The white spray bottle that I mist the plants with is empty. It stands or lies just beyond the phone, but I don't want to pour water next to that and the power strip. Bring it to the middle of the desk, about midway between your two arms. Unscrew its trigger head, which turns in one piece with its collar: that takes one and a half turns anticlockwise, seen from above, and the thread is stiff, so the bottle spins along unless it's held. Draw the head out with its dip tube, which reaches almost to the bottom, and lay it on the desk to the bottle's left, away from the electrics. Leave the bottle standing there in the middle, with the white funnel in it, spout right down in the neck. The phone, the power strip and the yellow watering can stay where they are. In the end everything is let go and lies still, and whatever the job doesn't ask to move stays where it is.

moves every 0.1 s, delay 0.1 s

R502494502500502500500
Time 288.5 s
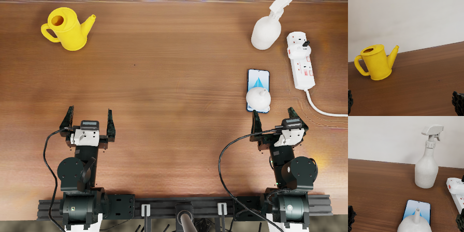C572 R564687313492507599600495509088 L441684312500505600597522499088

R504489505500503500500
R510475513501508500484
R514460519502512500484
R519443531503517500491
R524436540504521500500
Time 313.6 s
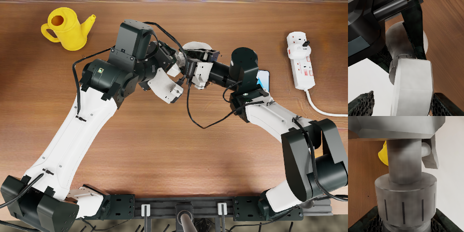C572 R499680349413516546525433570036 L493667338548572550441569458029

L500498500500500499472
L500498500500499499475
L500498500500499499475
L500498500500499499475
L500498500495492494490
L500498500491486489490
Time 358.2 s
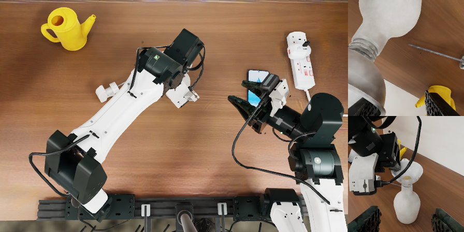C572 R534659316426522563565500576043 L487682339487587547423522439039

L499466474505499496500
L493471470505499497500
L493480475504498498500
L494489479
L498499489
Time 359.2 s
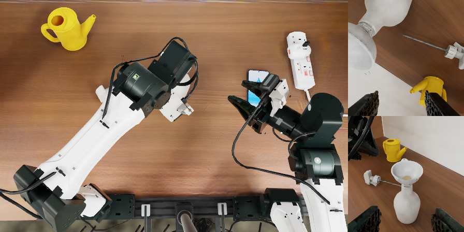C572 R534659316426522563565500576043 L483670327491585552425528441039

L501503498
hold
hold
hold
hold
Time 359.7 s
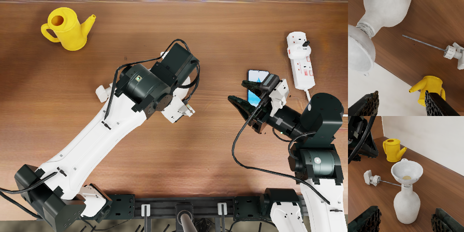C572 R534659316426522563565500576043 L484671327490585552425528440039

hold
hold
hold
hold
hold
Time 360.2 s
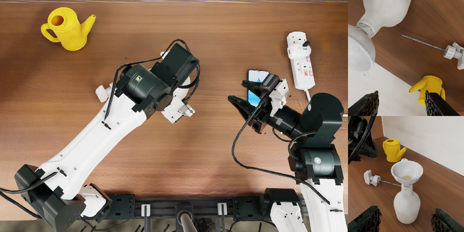C572 R534659316426522563565500576043 L484671327490585552425528440039

hold
hold
hold
hold
hold
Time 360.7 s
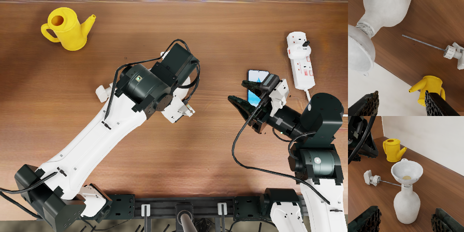C572 R534659316426522563565500576043 L484671327490585552425528440039

done
